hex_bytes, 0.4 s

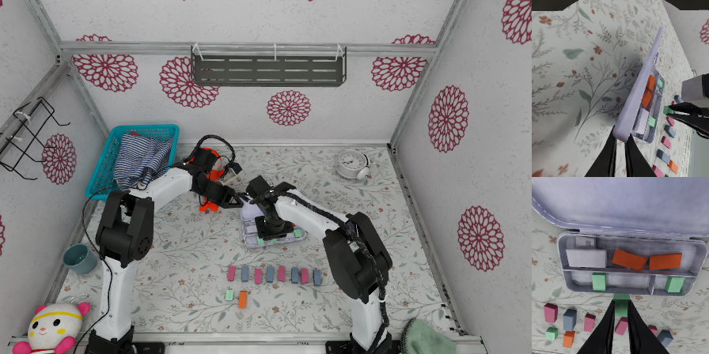R 23 821 431, -3 99 11, 98 0 22, 17. L -86 812 541, 72 69 1, 54 -55 -64, 11. Camera 875, 0 78 63, 100 0 0

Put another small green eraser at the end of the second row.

38558E7597E97CA9D9F91800800800800800800EF8
